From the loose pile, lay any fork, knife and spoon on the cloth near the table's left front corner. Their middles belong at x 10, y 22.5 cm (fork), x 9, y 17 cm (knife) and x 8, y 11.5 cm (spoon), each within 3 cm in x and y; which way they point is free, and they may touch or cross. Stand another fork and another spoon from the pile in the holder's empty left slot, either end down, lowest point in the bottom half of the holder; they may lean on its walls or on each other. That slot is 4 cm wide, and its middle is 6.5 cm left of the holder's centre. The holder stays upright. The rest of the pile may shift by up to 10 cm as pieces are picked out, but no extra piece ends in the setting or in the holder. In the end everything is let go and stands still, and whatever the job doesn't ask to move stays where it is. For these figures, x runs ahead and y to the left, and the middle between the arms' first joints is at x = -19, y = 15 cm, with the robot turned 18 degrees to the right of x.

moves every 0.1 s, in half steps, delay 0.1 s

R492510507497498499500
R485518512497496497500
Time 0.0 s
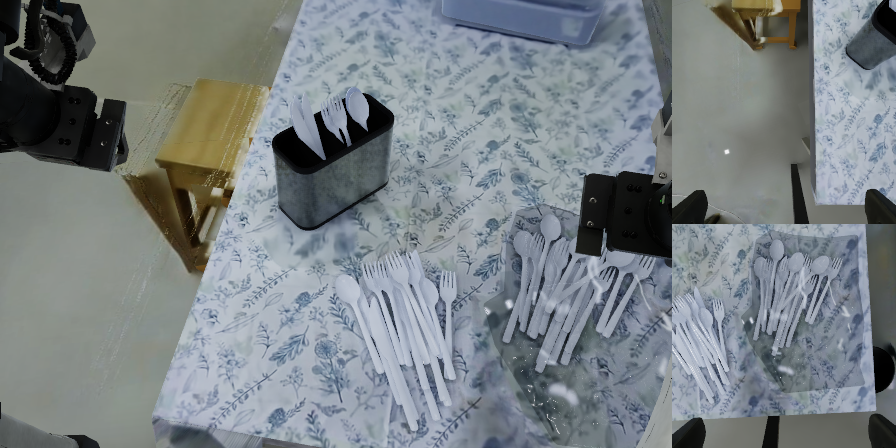C551 R570623343510590543598500478094 L434622374508588547598501481094

R469538526492490496500
R459552535490488495500
R462550536491490492500
R466552541490492491480
R466554543490494491480
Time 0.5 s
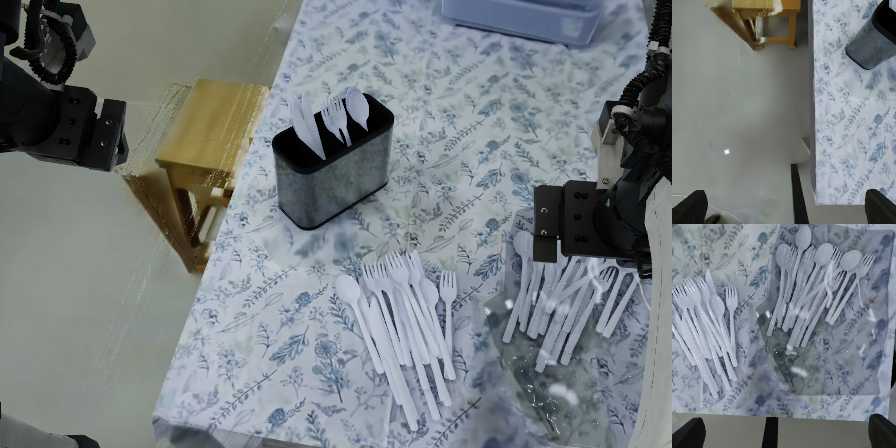C551 R562631347506592538599498489094 L434622374508588547598501481094

R463558547490492491489
R474546536493496492500
R474544536495496491479
R471546538494494489479
R460558543490490489489
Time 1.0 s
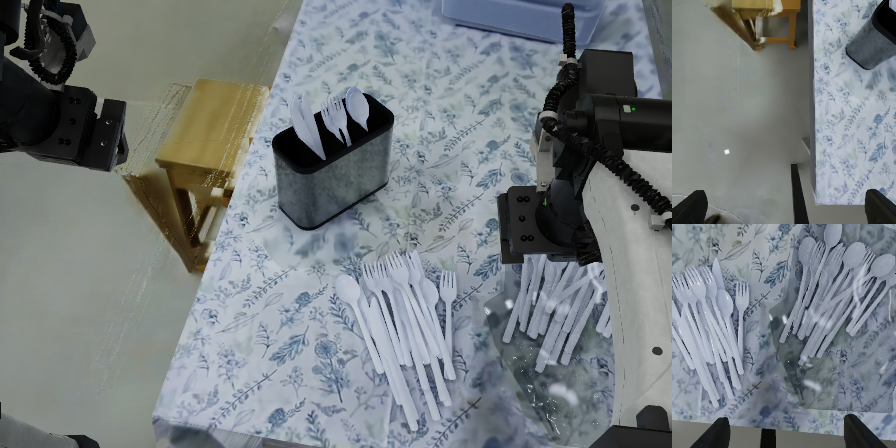C551 R553641355507594532600493498060 L434622374508588547598501481094

R471550533490494491500
R472550535492494490479
R469548534492494490479
R459558540490490491489
R469550532491494492500
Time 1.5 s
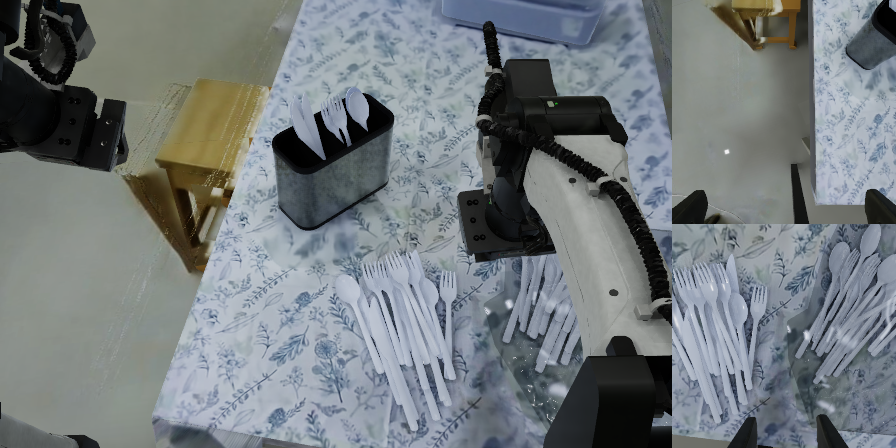C551 R544651362508596526599489508034 L434622374508588547598501481094

R471548533490494491500
R467548534492492490500
R457556542490488489500
R466538537495492491500
R468532543497492491500
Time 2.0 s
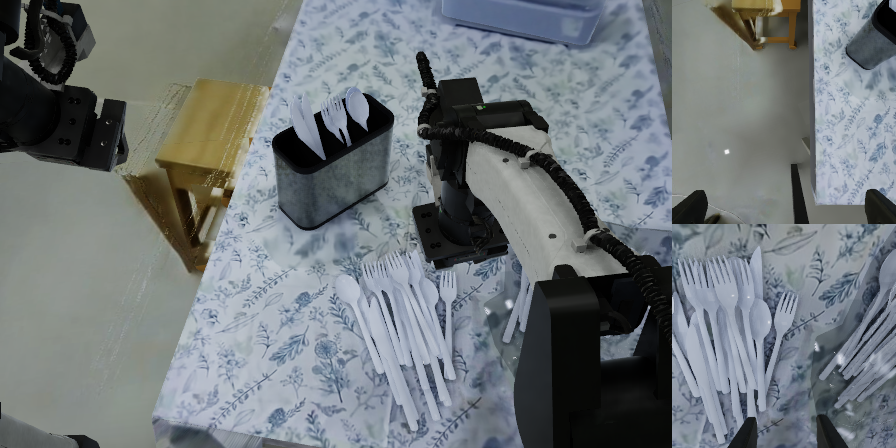C551 R537663367510598518598487517034 L434622374508588547598501481094

R467530545497492491500
R456540551494488489500
R466536537495490491500
R472538531496492493500
R478534529497494492500
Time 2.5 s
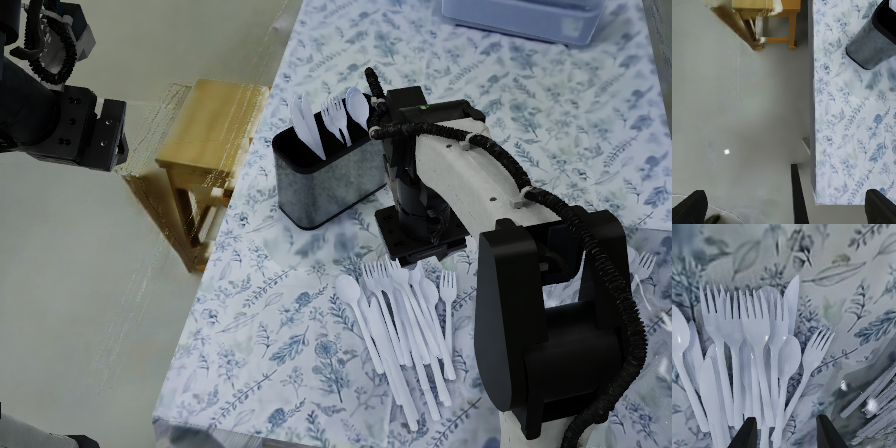C551 R528673374512598513595485526034 L434622374508588547598501481094

R477534531497494492500
R476534529498494494500
R484522520500496494500
R491516518
R493514515
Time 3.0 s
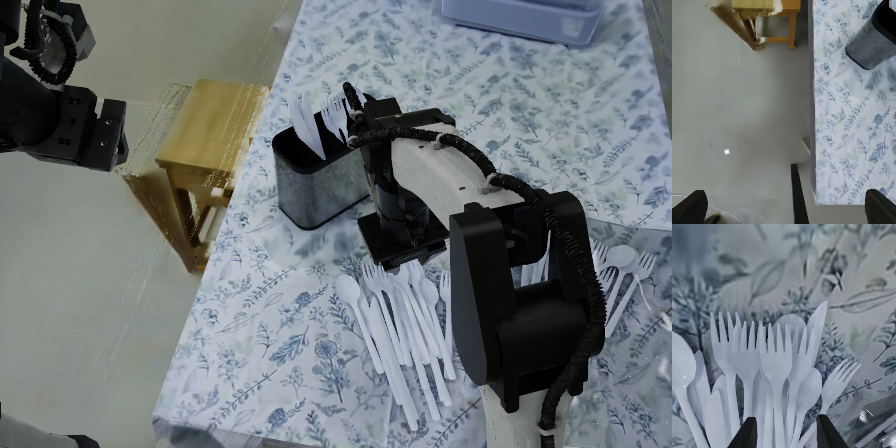C551 R524681378513599511594485530034 L434622374508588547598501481094

R493516515
R494518513
R493518511
R495516510
R494518508
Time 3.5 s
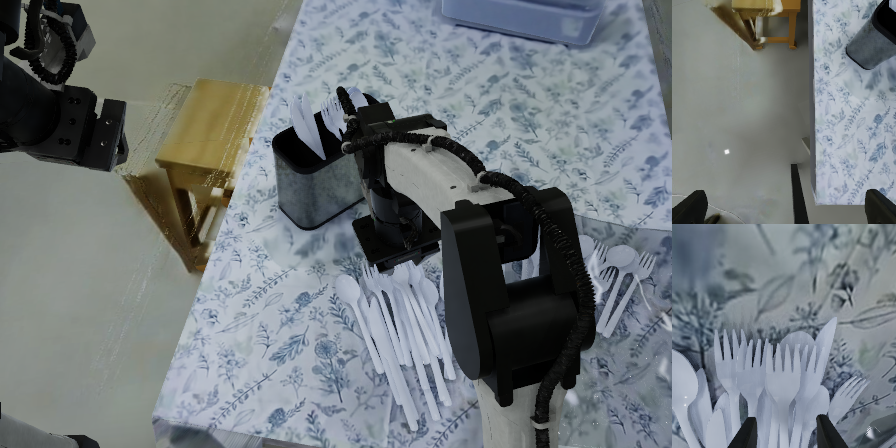C551 R522684380513598512594484531034 L434622374508588547598501481094

R496514508
R498510505
R501506502
R501504502
R503504501
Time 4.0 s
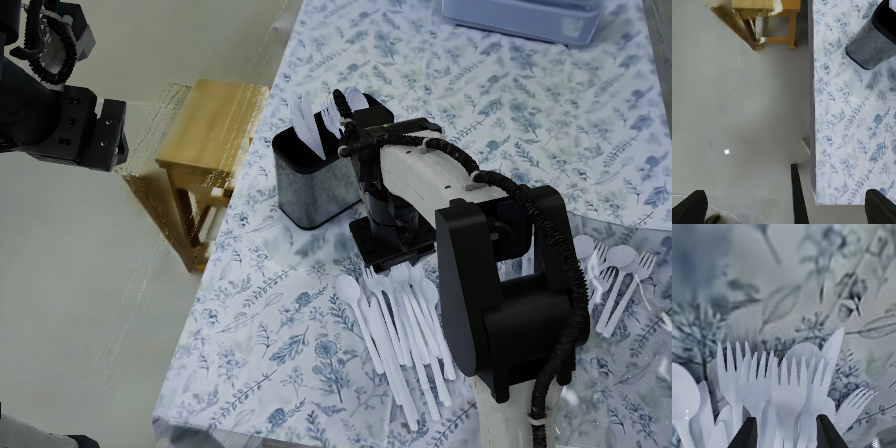C551 R521686381513598512594484531034 L434622374508588547598501481094

hold
hold
R501496502
hold
hold
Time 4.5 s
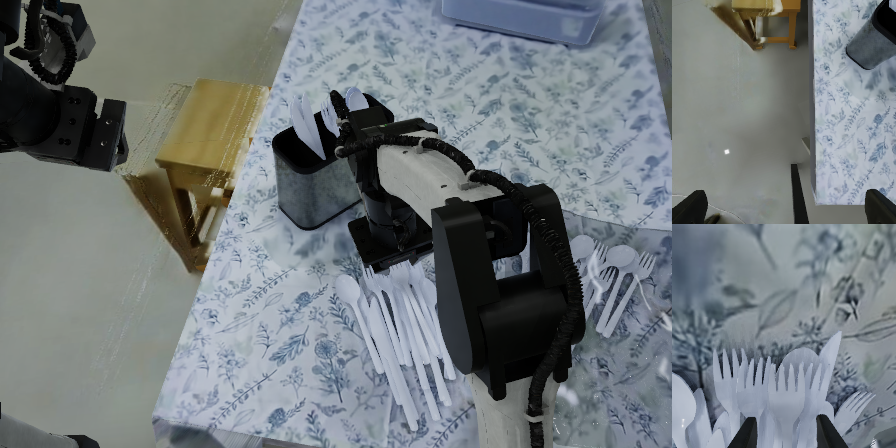C551 R521686382515598513594482530034 L434622374508588547598501481094

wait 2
R502506499497500503500
R503512501
R501518504496500506500
R501516504496500506500
R499516504498498507500
R499516504500498506500
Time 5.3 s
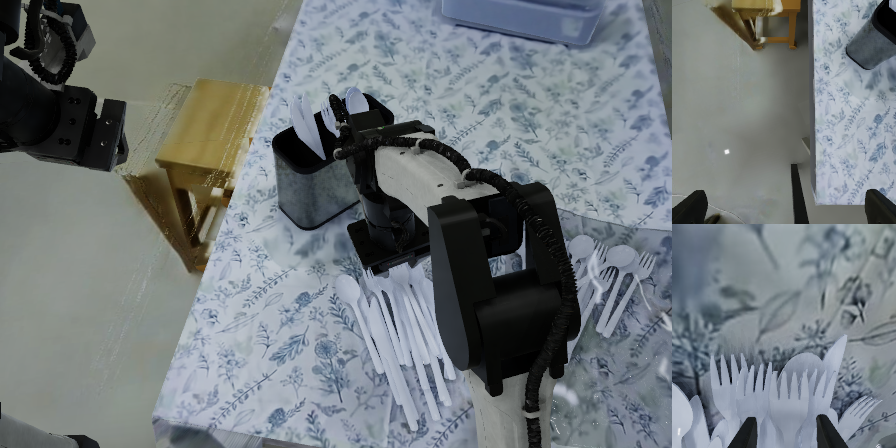C551 R521688382515598511594482530034 L434622374508588547598501481094

R502520506501498508500
R501520504498500507500
R502520499498498507500
R503518497496498506500
R503514497496500508500
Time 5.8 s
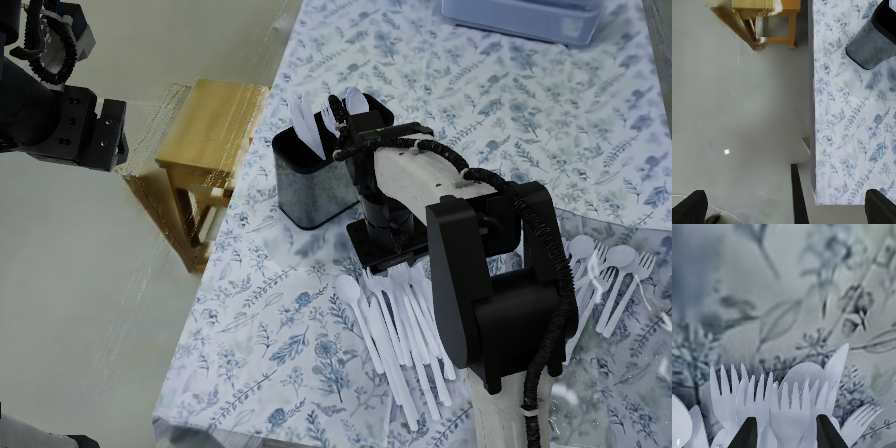C551 R521689383515598513594482530034 L434622374508588547598501481094

R504514494496500506500
R504514494496500506500
R504514494498498505500
R502512493
R500508494
hold
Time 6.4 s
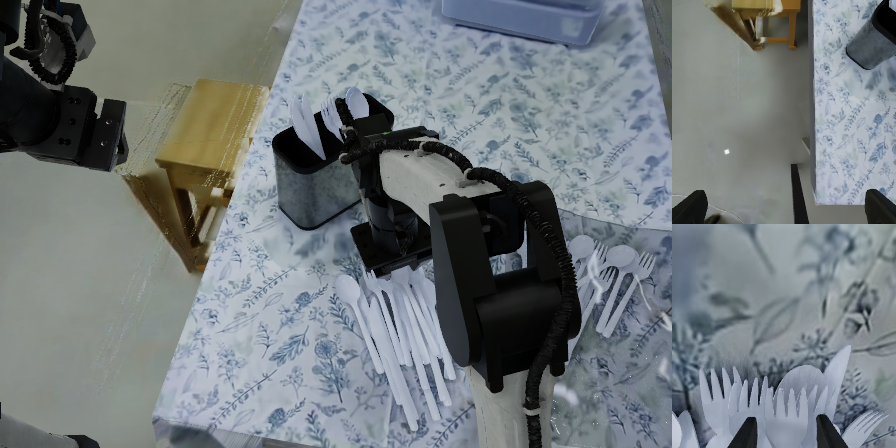C551 R522691382513598511594484530034 L434622374508588547598501481094

hold
hold
hold
hold
R500498500500500500466
R500498500500500500466
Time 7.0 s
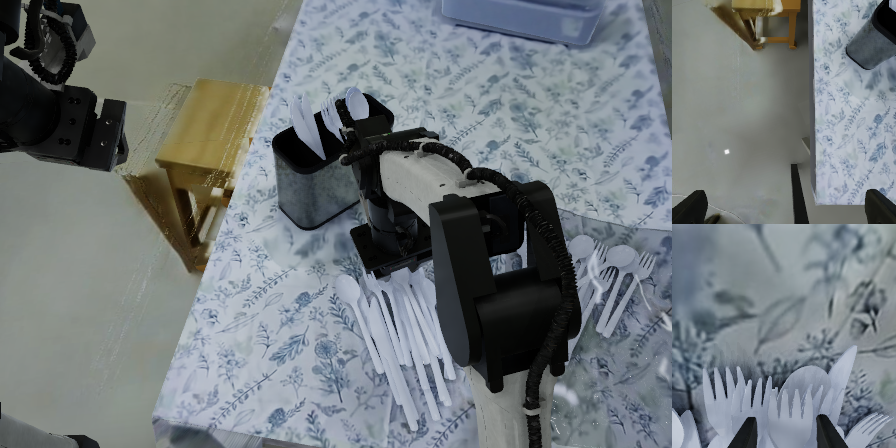C551 R522691382512599511594485531028 L434622374508588547598501481094

R500498500500502500479
R500498500500500500479
R501498502500500500479
R501488502
R499480503
R499468503
R498454501
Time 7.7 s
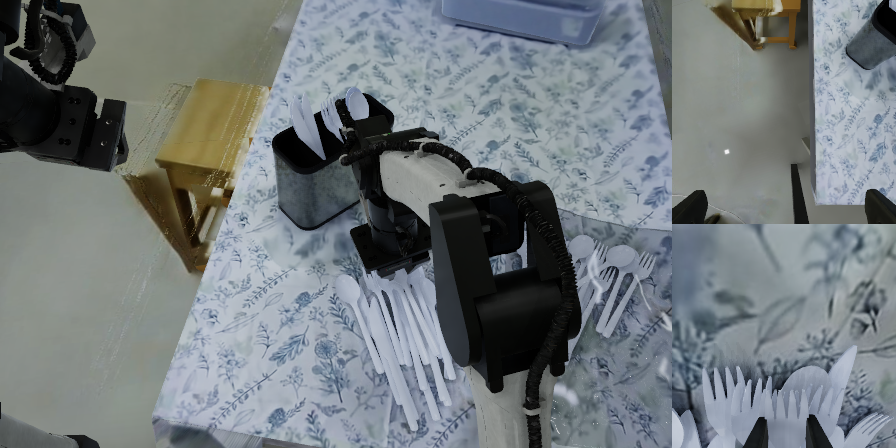C551 R522691382512599511594485531022 L434622374508588547598501481094

R496446499
R495442498
R496448495
R496450495
R496456495
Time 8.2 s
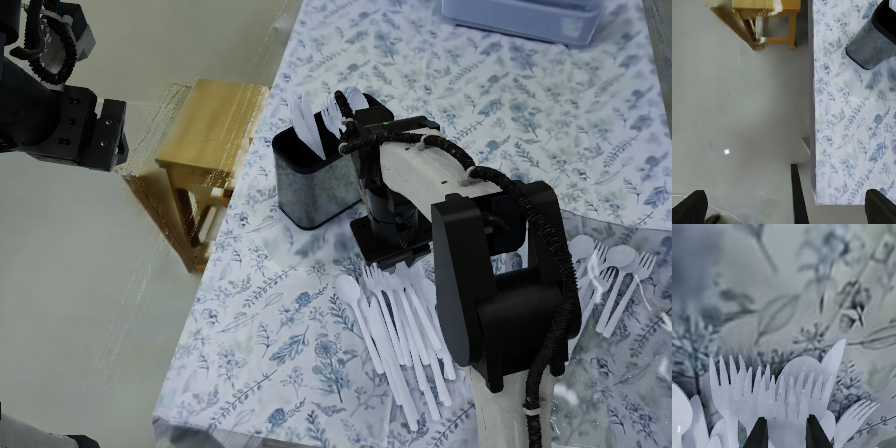C551 R522688382513599510594485531022 L434622374508588547598501481094

R495458498
R494458500
R494458502
R492458503507500502490
R494462502507500502490
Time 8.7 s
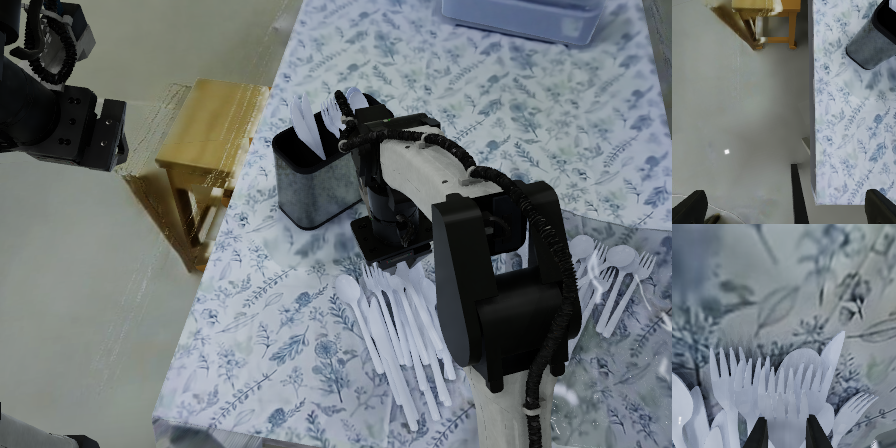C551 R522686382513599509594485531022 L434622374508588547598501481094

R496474501
R498490501
hold
R499506498
R499506498
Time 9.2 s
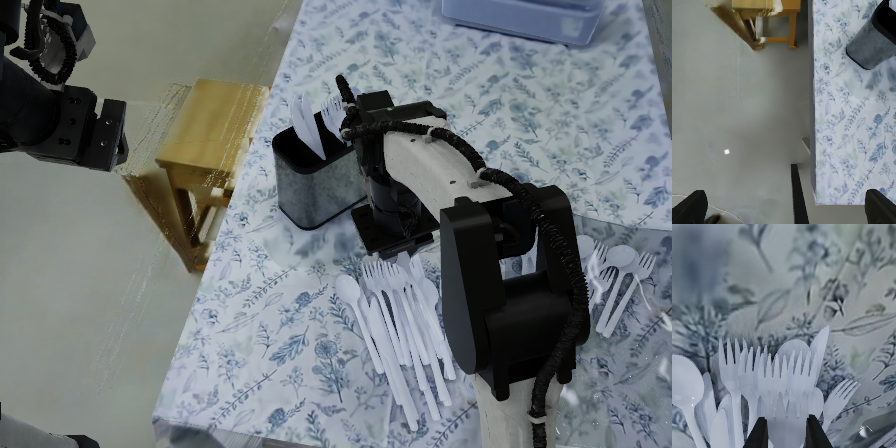C551 R522681382512599512594485531022 L434622374508588547598501481094

R497506499
R497506499
R497506499
R499506498
R500506500
R500506500
R500506500
R500506500
R500506500
R500506500
R500506500
R500506500
R500506500
R500506500
R498500501501500502490
R496494501503498503490
R493480504511496507490
R489464506519492512490
R484436510530490519490
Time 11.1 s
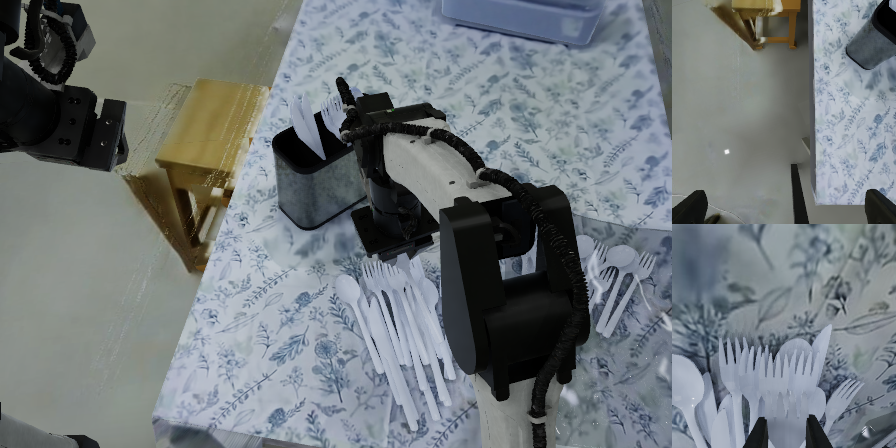C551 R522682381512599512594485531022 L434622374508588547598501481094

R479404520543486526490
R477388531551484531490
R478388533553482532490
R478396533552482533490
R482398534551484531490
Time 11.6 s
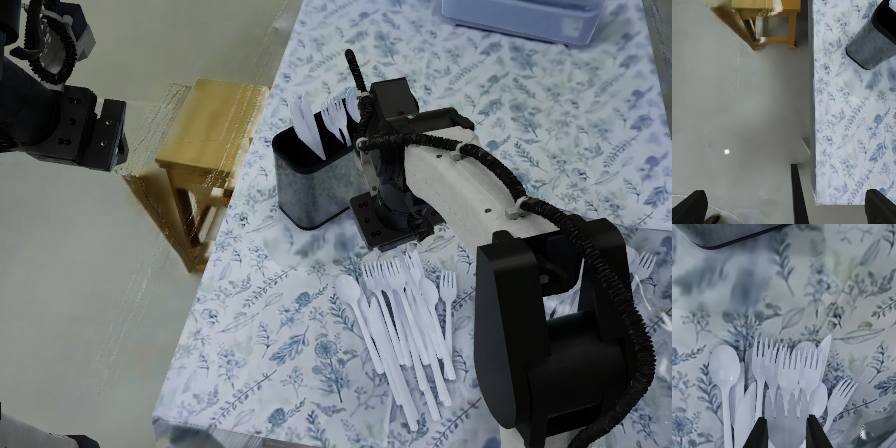C551 R518671381498595530593491535022 L434622374508588547598501481094

R483396536552484533490
R481390536553482532490
R479384537556482534490
R478380535558482533490
R478378535559482535490
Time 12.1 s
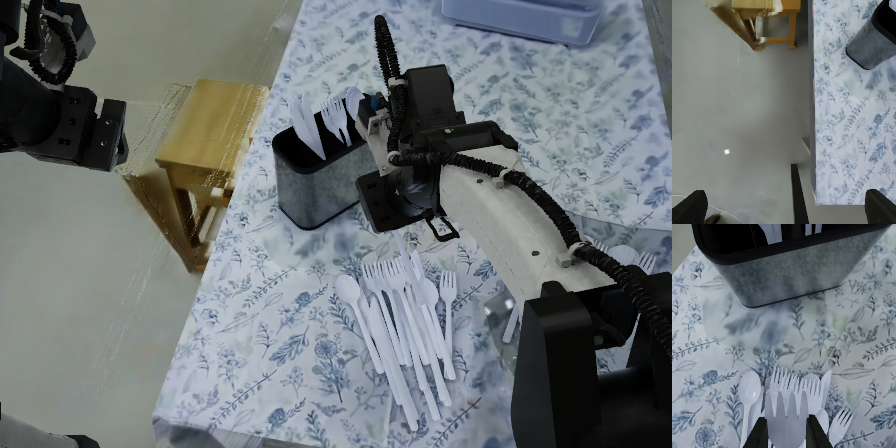C551 R514656384477582552591499542022 L434622374508588547598501481094

R479374532560482534490
R479370532560482534490
R479368531562482534490
R479362531564480533490
R480360528564482533490
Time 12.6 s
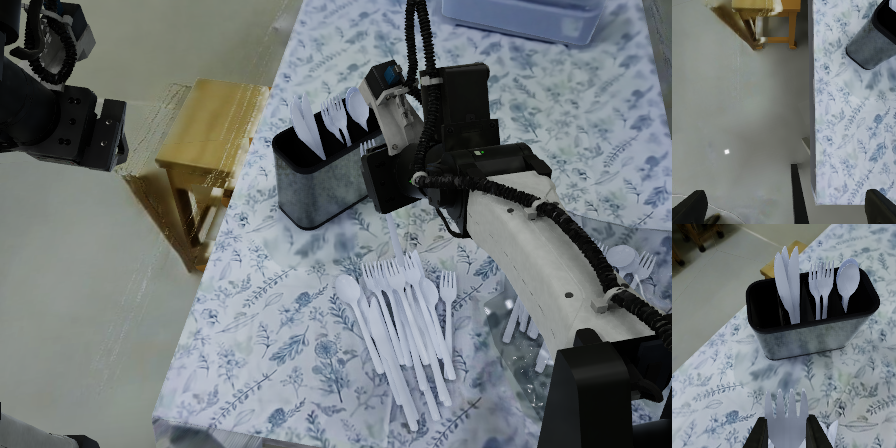C551 R510642387458561568586504550022 L434622374508588547598501481094

R481356525565482535490
R482352521565482535490
R470364536560484532490
R458374550555486530490
R464400544544490523490
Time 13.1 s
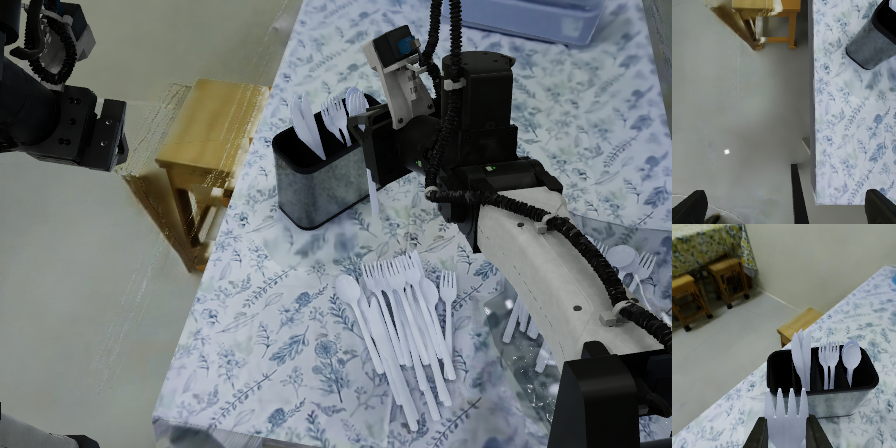C551 R506626393444533576581504558022 L434622374508588547598501481094

R458430557532494514490
R447438562527494510490
R448436564526496508490
R453446571523500507490
R461454571521504505490
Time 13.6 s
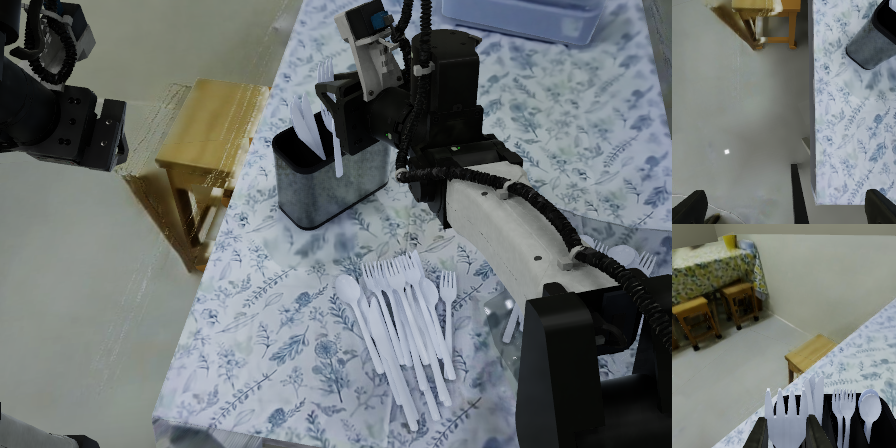C551 R496624402438524575577504563022 L434622374508588547598501481094

R466454569519506506490
R472458560519506506490
R478460554519506506490
R483460548519508506490
R488458540518508504490
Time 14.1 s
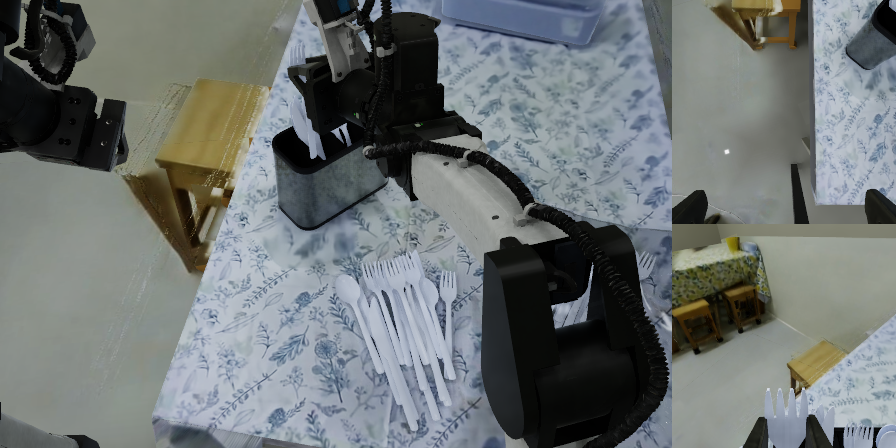C551 R488626412437523574577504564022 L434622374508588547598501481094

R491458535518506504490
R495456534519506506490
R497458533517506507490
R494462532516506505490
R493460530516506505490
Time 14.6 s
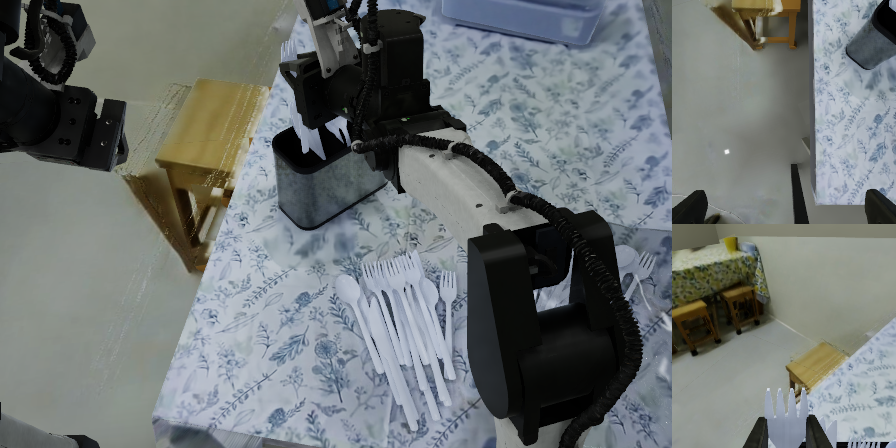C551 R486627416437523574577504564022 L434622374508588547598501481094

R491460530518506504490
R495460527516506505490
R500460525516506505490
R503456520516506505490
R505454520517506507490
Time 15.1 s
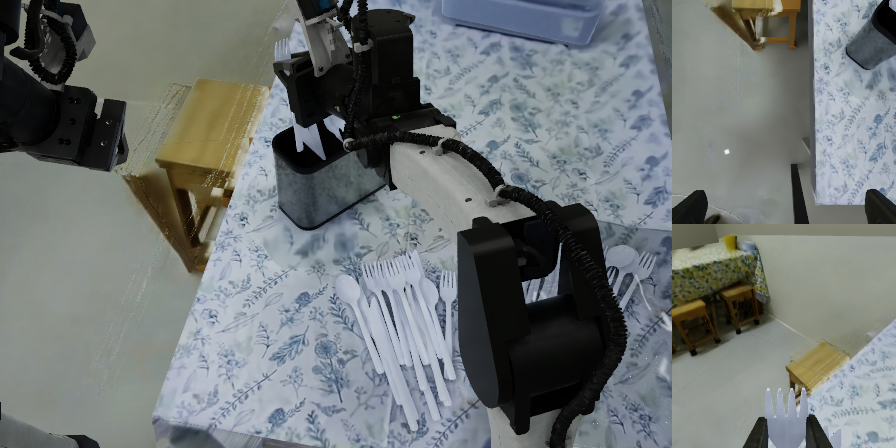C551 R484629417437523574577504564022 L434622374508588547598501481094

R505452520517506507490
R505454520516506505490
R503458516516504505490
R503470509512502504490
R502486506507502502490
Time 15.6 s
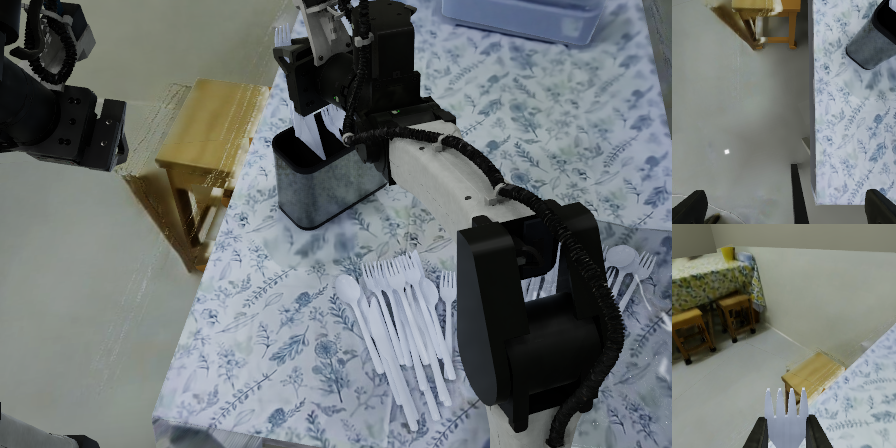C551 R484624419438517577578501563022 L434622374508588547598501481094

R503498503
R503502503
R503504501
R502504499
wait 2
R502518499
R501536497
R501562497
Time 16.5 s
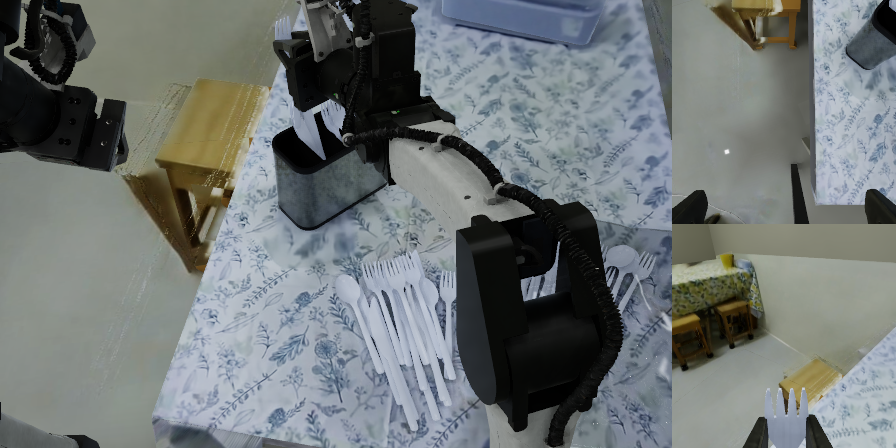C551 R484622420439514578578500562022 L434622374508588547598501481094

R501590496
R501606497
R501604497
R502594495
R502582493
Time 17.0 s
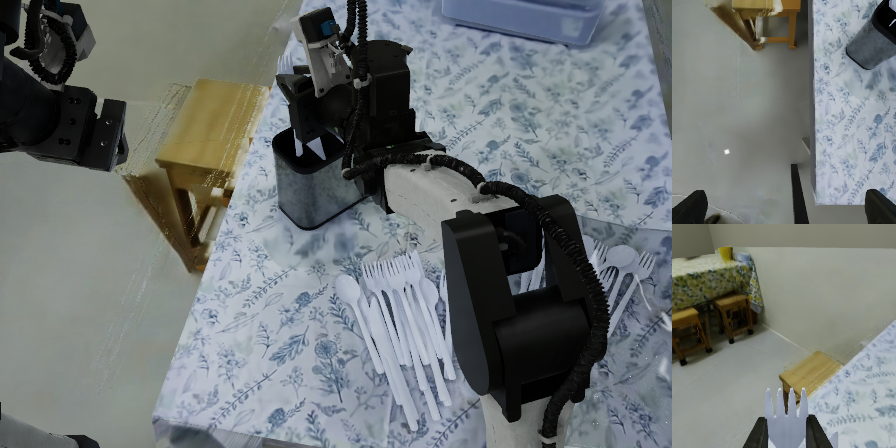C551 R484637420439516577578501562022 L434622374508588547598501481094

R502554493
R503546490
R504542488
R507550485
R507558485
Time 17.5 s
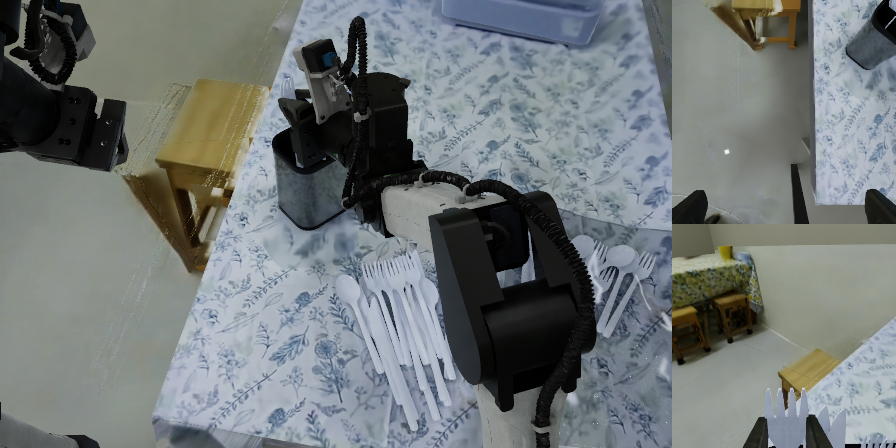C551 R484645419439514578578500562022 L434622374508588547598501481094

R507552485
R508546487
R508538487
R508540487
R510544486
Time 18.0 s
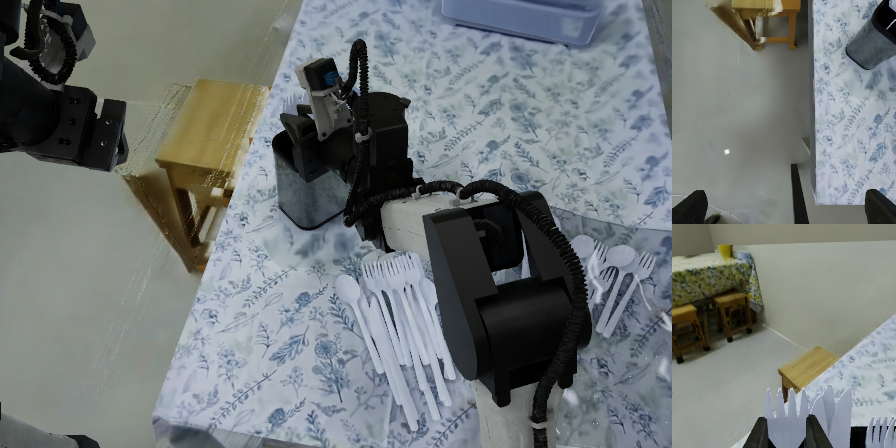C551 R485650418439513578578500562022 L434622374508588547598501481094

R509542489
R509538489495498498490
R509534490
R509534490495498498490
R509536490493500498490
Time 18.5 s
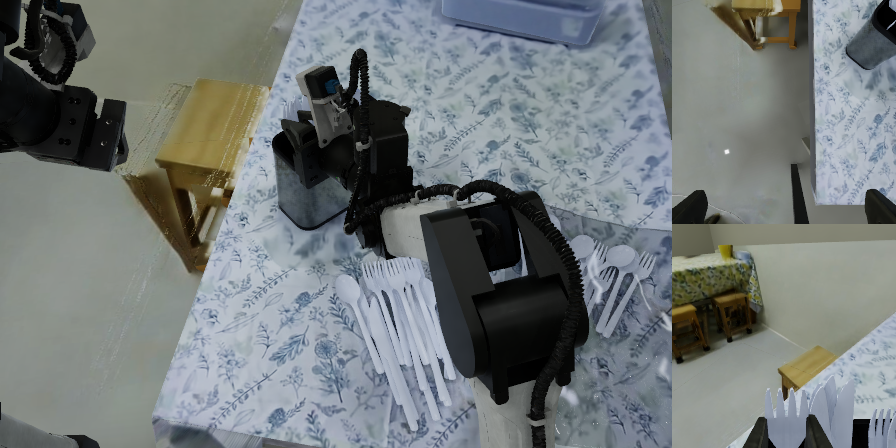C551 R485652418439513578578500562022 L434622374508588547598501481094

R509536490493500498490
R509536490493500498490
R509534490493498498514
R509534490493498498513
R509532490493498498512
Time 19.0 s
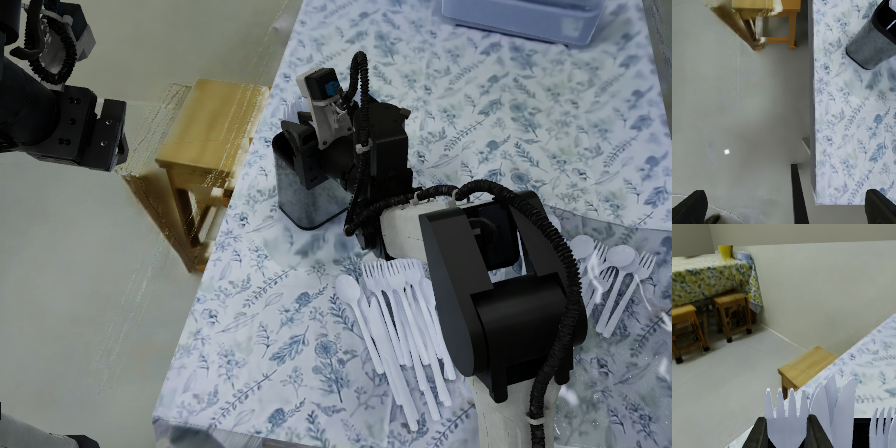C551 R485652418439512578578499562022 L434622374508588547598501481094

R509532490493500498500
R508528493493500498500
R505516496
R501506497
hold
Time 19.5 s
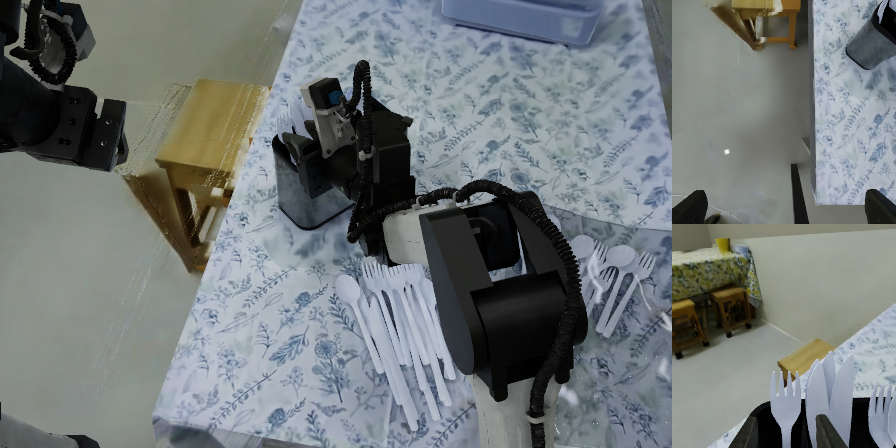C551 R486656417439515578579501561034 L434622374508588547598501481094

hold
hold
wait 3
R509484484
R520470472
R537444449
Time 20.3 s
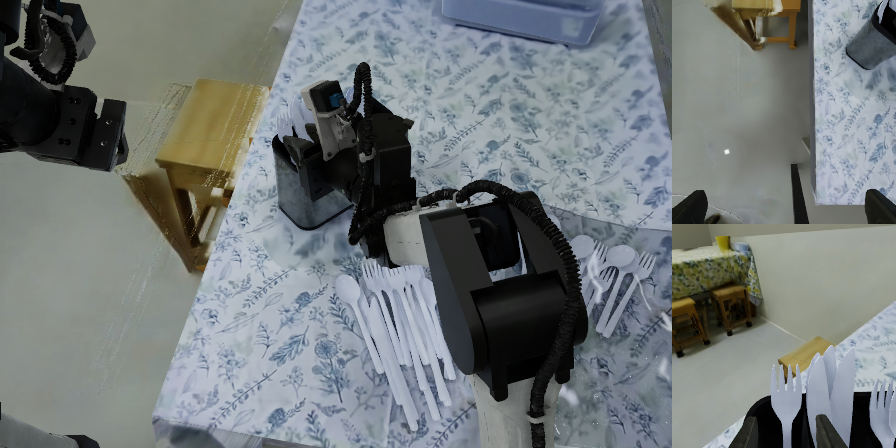C551 R487657416439516578579501562034 L434622374508588547598501481094

R551420432499500498500
R547424429489504493500
R535440431480506486500
R521488438467508478510
R520536440455510473510
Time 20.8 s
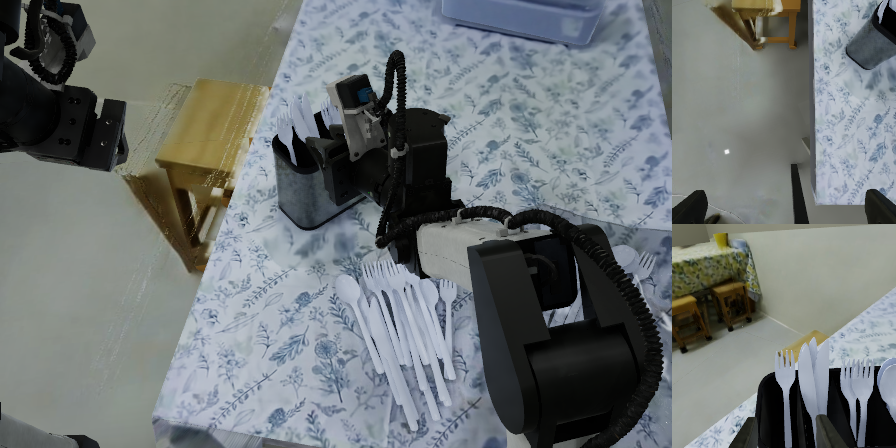C551 R495647405441521578580503560036 L434622374508588547598501481094

R518562443447514470506
R520562442447516468500
R516544442448516467500
R517524445455514467500
R518510449459514467500
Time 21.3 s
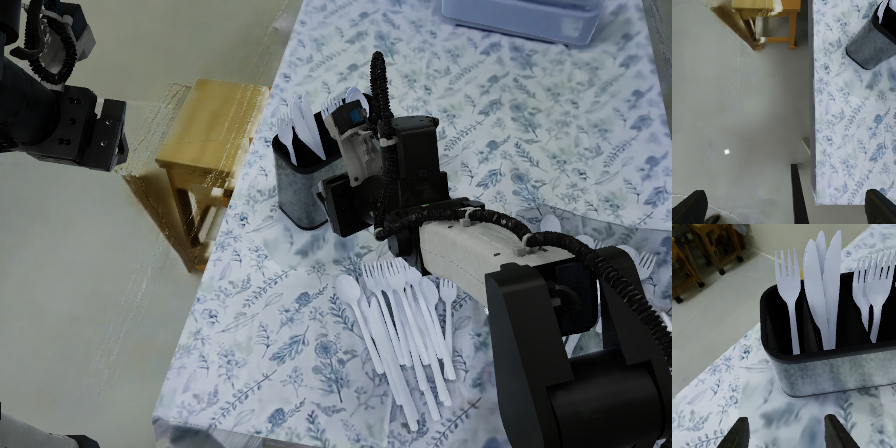C551 R498661395451555568584510553043 L434622374508588547598501481094

R521510444459514467500
R522514442457514466500
R523518439455516467500
R523524439453516468500
R525536437450516466500
